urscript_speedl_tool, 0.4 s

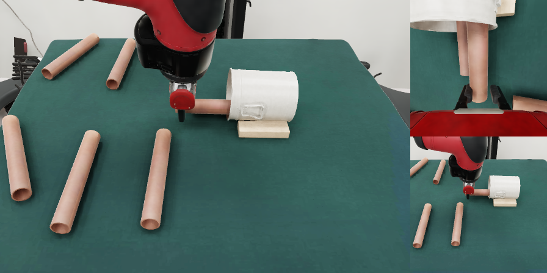R -26 362 471, 0 95 31, -1 31 -95, 26. Camera 404, 2 68 73, 100 -3 0

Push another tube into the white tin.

speedl(in_tool([0.020, 0.003, 0.004, 0.00, 0.00, 0.00]), a=5)
rq_move(169)
